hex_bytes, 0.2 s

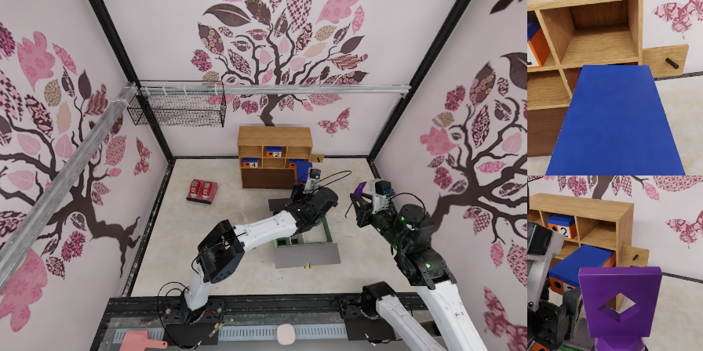R 297 553 376, -34 21 92, 94 -1 35, 20. L 166 647 496, 3 27 96, 99 10 -6, 64. Camera 890, 1 77 64, 100 -1 0

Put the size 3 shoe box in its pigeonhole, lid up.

800800800800800800D638167F38958237F98145D5
